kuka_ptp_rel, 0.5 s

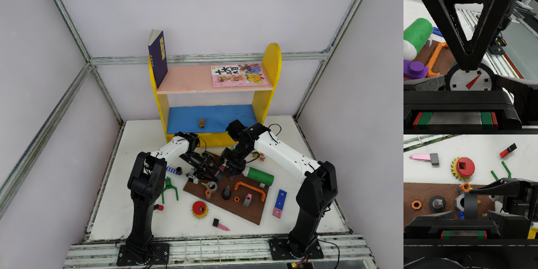R joints 33 106 97 -72 -30 61, 269 -30 178, -15 49 -86, 47 80 38, 54. L joints -26 121 93 -72 68 -101, 266 -2 149, -46 -80 -38, -87 34 34, 57. Camera -118 62 877, 65 -1 -76, -3 -100 -2

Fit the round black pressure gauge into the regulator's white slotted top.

R: PTP_REL {A1 1.21, A2 0.22, A3 -2.55, A4 3.37, A5 0.38, A6 1.36}
R: GRIP(53.9)
L: PTP_REL {A1 0.10, A2 -0.09, A3 -0.23, A4 0.34, A5 0.02, A6 -0.33}
L: GRIP(45.7)
